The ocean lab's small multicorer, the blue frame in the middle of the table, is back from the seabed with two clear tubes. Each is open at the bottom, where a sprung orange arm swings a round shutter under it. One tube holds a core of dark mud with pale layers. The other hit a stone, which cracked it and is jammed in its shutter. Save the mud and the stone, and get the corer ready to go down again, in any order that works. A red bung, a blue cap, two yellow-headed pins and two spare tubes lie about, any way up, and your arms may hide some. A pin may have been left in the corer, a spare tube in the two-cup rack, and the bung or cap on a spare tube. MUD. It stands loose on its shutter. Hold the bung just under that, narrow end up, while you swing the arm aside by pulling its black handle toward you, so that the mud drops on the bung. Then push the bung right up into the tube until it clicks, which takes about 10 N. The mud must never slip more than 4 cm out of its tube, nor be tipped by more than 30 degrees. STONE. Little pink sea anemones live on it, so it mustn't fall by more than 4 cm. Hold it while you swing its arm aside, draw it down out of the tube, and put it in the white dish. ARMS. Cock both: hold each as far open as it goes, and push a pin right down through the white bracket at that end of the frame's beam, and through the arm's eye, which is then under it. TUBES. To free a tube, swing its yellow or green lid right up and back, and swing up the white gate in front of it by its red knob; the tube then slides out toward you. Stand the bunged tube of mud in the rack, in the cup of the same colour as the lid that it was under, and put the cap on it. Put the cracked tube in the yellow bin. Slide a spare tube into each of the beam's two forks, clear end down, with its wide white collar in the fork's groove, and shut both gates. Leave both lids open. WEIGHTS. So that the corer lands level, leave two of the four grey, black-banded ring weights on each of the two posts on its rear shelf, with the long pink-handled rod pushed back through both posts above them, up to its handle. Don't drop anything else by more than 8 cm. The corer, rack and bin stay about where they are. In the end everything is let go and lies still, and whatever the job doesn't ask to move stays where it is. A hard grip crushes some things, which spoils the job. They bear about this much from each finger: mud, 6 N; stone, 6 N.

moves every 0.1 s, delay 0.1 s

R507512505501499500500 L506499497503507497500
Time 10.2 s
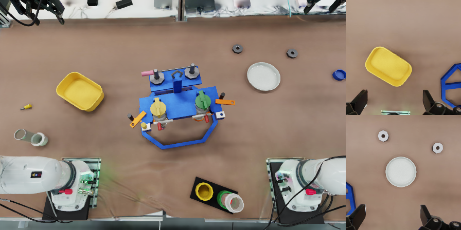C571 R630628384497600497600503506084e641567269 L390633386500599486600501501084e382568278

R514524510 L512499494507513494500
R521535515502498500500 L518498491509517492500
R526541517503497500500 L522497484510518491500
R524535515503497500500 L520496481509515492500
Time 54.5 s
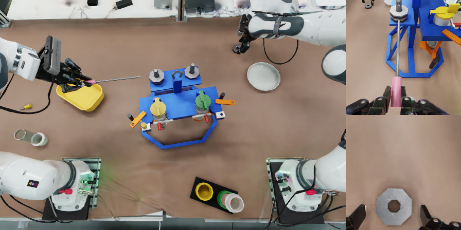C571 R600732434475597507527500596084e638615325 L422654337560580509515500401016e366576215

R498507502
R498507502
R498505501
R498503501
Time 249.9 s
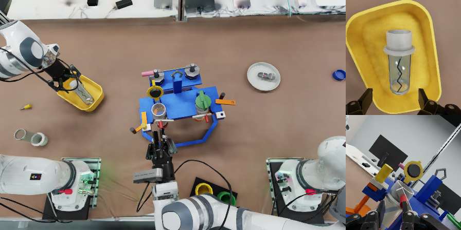C571 R487666291488501599578438510029e590592220 L377707360516597482574500567072e378568279

R496521518498502497500
R497518518498503497500
R498516518498503498500
R499514518498503498500
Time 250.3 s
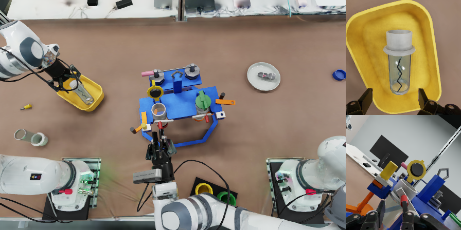C571 R486668291487500599577437510029e589593219 L377707360516597482574500567072e378568279

R499513518497503498500
R499512518497503498500
R499512518497503498500
R499512518497503498500
R499512518497503498500
R499512518497503498500
R499512518497503498500
R499512518497503498500
R499512518497503498500
R499512518497503498500
R500500500500500500500
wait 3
R503496500499501500500e504497499
R510490499498502499500e509491501
R514486498497503498500e512487503
R513488498497503498500e512487503
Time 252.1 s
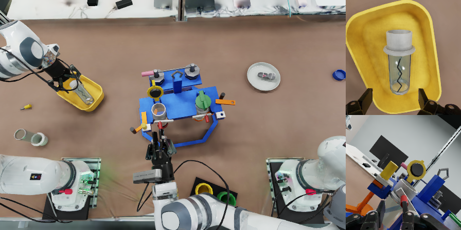C571 R487666291488499599578438509029e589593219 L377707360516597482574500567072e378568279

R512493498497502497500
R511498498497502497500
R510501497498502496500
R510502497498502496500
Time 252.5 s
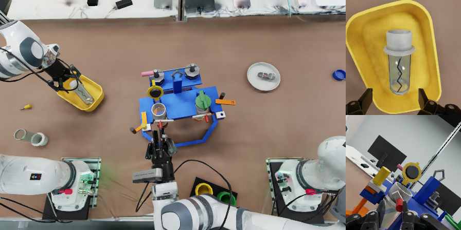C571 R487664291489500599579439509029e590591220 L377707360516597482574500567072e378568279

R510502497498501496500
R510502497498501496500
R510502497498501496500
R510502497498501496500
R510502497498501496500
R509502497498501497500
R507503495497501498500
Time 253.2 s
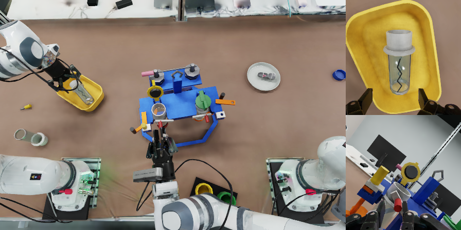C571 R489663293489500599577437508029e591591220 L377707360516597482574500567072e378568279

R503504493497501499500
R501505492
R501505492
R501506492
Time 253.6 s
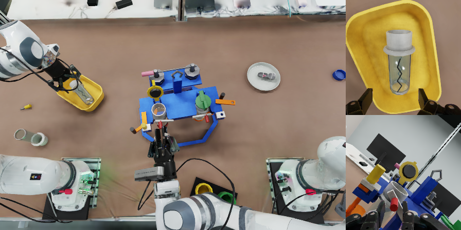C571 R490663293489500599577437508029e592590220 L377707360516597482574500567072e378568279

R501506492
R501506492
R501506492
R500505492
R500504493
R498503495
R498502498
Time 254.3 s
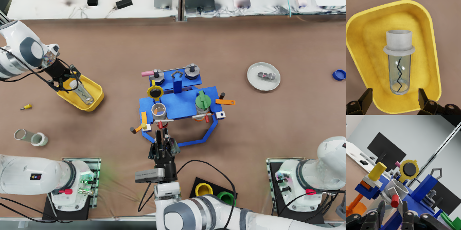C571 R490664291490501599577437509029e592590220 L377707360516597482574500567072e378568279

R498502499
R498502499
R498502502
R497502506
R496502509
R495502512
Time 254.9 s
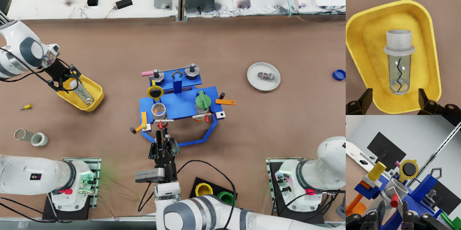C571 R490664292490502600577437508029e592590220 L377707360516597482574500567072e378568279

R495503513
R494503513
R494503510
R494503506
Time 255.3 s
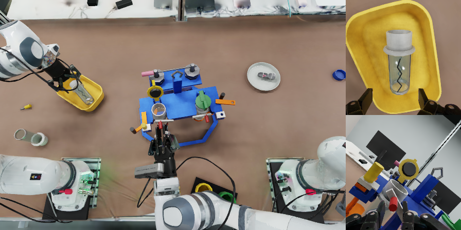C571 R490664295491503600577437508029e591590221 L377707360516597482574500567072e378568279

R494503503
R494502502
R492506501
R491509500
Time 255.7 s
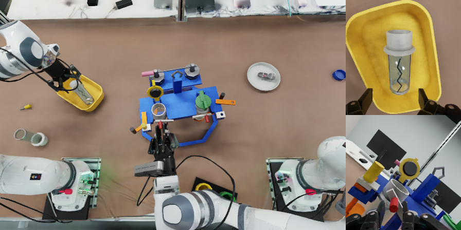C571 R490664296491503600577437509029e591590221 L377707360516597482574500567072e378568279

R491508500
R490510500
R489511499
R488512499
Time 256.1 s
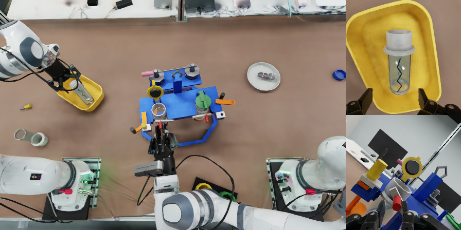C571 R489666296490504599576436510029e590591221 L377707360516597482574500567072e378568279

R488512499
R489513499
R490514499
R491512499
